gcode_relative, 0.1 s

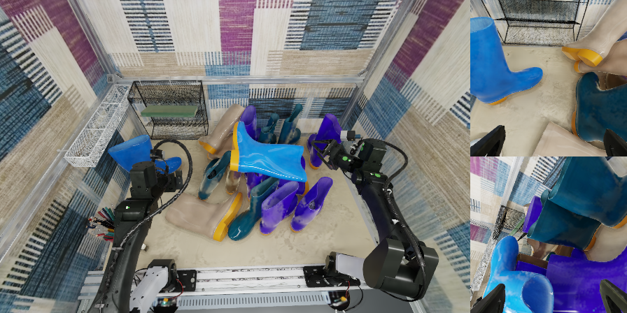R 385 -273 299, 77 58 -25, 14 -54 -83, 93. L 305 299 274, 85 -1 -53, -1 -100 2, 93. Camera -116 62 876, 63 -2 -77, -3 -100 0

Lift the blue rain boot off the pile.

T1 G91 G1 X0.6 Y1.2 Z-1.1 A1.2 B0.9 C1.1 S92.6
T2 G91 G1 X-5.1 Y-0.3 Z10.1 A0.1 B0.1 C0.0 S92.6
